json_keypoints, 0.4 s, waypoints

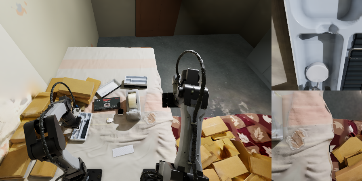R 276 -256 310, 49 -1 -87, 0 -100 2, 93. L 261 307 37, -2 -1 -100, -3 -100 1, 18. Camera -94 -64 849, 63 -1 -78, 0 -100 1
{"right": {"points": [217.2, -254.9, 414.1, 276.0, -199.9, 308.7, 276.6, -313.0, 310.7]}, "left": {"points": [263.3, 307.7, 156.9, 260.2, 287.9, 37.1, 261.2, 325.7, 36.8]}}

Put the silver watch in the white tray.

{"right": {"points": [217.2, -254.8, 414.2, 276.0, -199.8, 308.7, 276.5, -313.0, 310.8]}, "left": {"points": [307.5, 214.1, 201.4, 316.9, 188.3, 81.7, 295.7, 235.5, 81.0]}}
